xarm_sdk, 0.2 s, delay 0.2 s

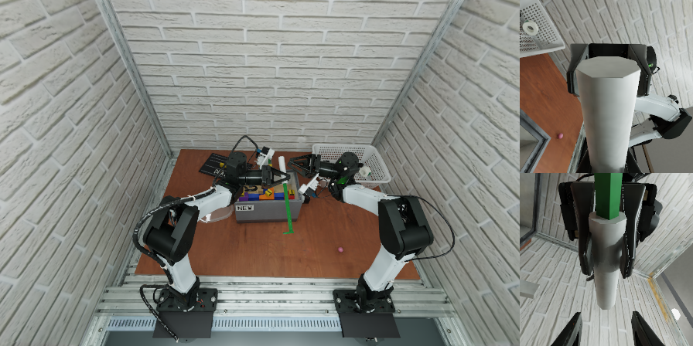R 387 -56 313, 16 98 11, -44 -3 90, 46. L 335 -30 288, 3 -100 -2, -43 -3 90, 20. Camera -140 71 865, 65 -1 -76, 0 -100 2
right.set_servo_cartesian([386.6, -56.1, 312.7, 83.1, 25.5, 167.6])
right.set_gripper_position(406)
left.set_servo_cartesian([335.4, -29.7, 288.1, 91.4, -25.4, 1.0])
left.set_gripper_position(177)

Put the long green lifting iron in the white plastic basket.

right.set_servo_cartesian([385.5, -54.7, 314.1, 83.0, 25.7, 167.8])
right.set_gripper_position(394)
left.set_servo_cartesian([336.7, -28.8, 291.0, 91.0, -26.5, 1.6])
left.set_gripper_position(56)
